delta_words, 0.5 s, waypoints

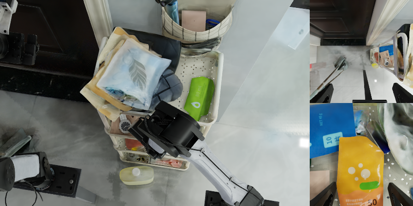R 24 1281 344, 13 81 57, 98 -1 -20, 83. L -329 768 404, 6 89 45, 99 1 -15, 94. Camera 1299, 0 95 32, 100 0 0

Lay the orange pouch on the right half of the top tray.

R left 2 up 1 away 2 tipaway 0 close 5 L right 0 open 1
